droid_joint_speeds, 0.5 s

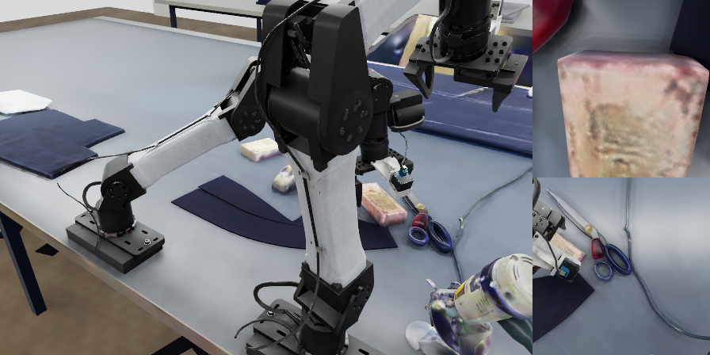R joints -14 76 99 -83 -5 -10, 277 -282 326, 49 -3 -87, -4 -100 1, 95. L joints -40 155 147 -73 6 86, 409 -133 34, 6 -18 -98, -80 59 -15, 94. Camera -377 -412 535, 70 52 -50, 59 -80 0

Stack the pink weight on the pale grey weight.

[0.00, 0.00, 0.00, 0.00, 0.00, 0.00, 0.00, 0.00, 0.03, 0.07, -0.04, 0.01, 0.00, 0.00]
